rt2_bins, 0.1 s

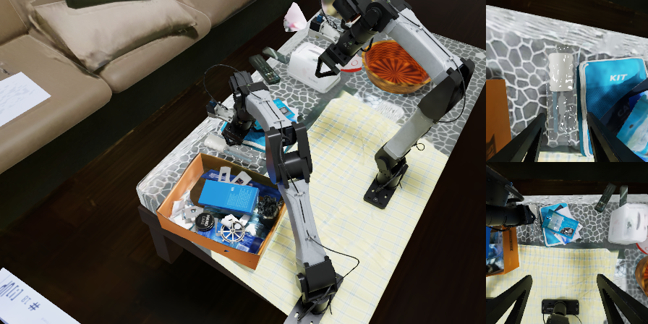R 274 -265 312, 48 3 -88, 2 -100 -2, 92. L 460 -72 81, 36 -6 -93, 13 -98 11, 60. Camera -95 683 1060, 37 -53 -76, -82 -57 0

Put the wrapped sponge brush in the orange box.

0 128 128 128 128 128 128 0 137 129 126 127 127 129 89
